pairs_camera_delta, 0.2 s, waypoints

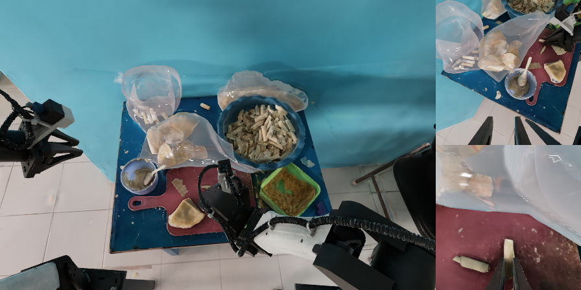R 17 113 744, -15 -35 92, 98 -19 9, 9. L -300 6 558, 61 3 79, 47 78 -40, 23. Camera 735, 0 -46 -89

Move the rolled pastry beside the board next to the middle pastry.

R: position x=+1 y=+1 z=+1 rotation rx=+0.2 ry=+0.4 rz=+0.2 grip=-2 | L: position x=+0 y=+0 z=+0 rotation rx=+0.1 ry=+0.9 rz=+0.0 grip=+1
